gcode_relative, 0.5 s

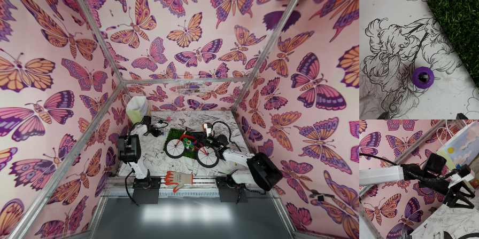R 260 -37 268, 34 92 17, 76 -16 -63, 24. L 400 261 79, 35 -35 -87, -69 -72 1, 56. Camera -116 49 883, 64 1 -77, 0 -100 -2

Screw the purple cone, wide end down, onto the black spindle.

T1 G91 G1 X-0.3 Y-3.5 Z6.8 A10.5 B11.4 C-12.0 S29.8
T2 G91 G1 X-0.3 Y0.0 Z-0.3 A0.0 B0.0 C0.0 S54.8
